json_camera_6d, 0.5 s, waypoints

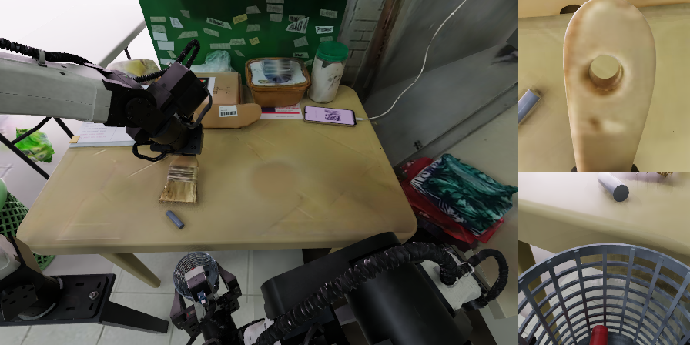R -128 225 498, -51 -52 69, 86 -38 34, 84. L -169 -64 565, 0 10 99, 100 6 -1, 25. Camera 492, 2 -60 -80
{"right": {"position": [-0.128, 0.225, 0.498], "rotation": [-0.087, -0.765, -0.639, 0.858, -0.383, 0.342], "gripper": 0.084}, "left": {"position": [-0.169, -0.064, 0.565], "rotation": [0.063, -0.993, 0.102, 0.998, 0.063, -0.006], "gripper": 0.025}}

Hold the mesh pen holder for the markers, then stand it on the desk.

{"right": {"position": [-0.187, 0.221, 0.506], "rotation": [-0.134, -0.758, -0.638, 0.848, -0.421, 0.322], "gripper": 0.043}, "left": {"position": [-0.168, -0.064, 0.565], "rotation": [0.063, -0.993, 0.102, 0.998, 0.063, -0.005], "gripper": 0.000}}
